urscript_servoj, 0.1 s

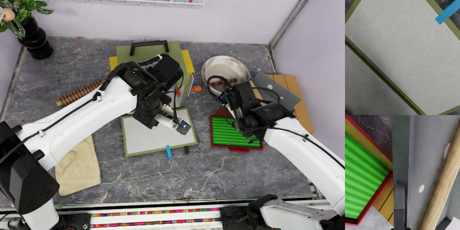R joints 19 77 55 -48 41 -31, 297 -316 144, 44 -54 -72, 51 -51 69, 6. L joints -46 110 102 -67 -1 81, 297 5 153, 18 -16 -97, -78 58 -24, 28. Camera 12 22 734, 44 -10 -89, -5 -99 9
servoj([0.3393, 1.3498, 0.9567, -0.8443, 0.7143, -0.5441]) # right
rq_move(239) # right
servoj([-0.8059, 1.9182, 1.7737, -1.1654, -0.0226, 1.4210]) # left
rq_move(176) # left

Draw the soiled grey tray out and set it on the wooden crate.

servoj([0.2640, 1.4786, 1.0867, -0.8692, 0.7225, -0.4471]) # right
rq_move(255) # right
rq_move(179) # left
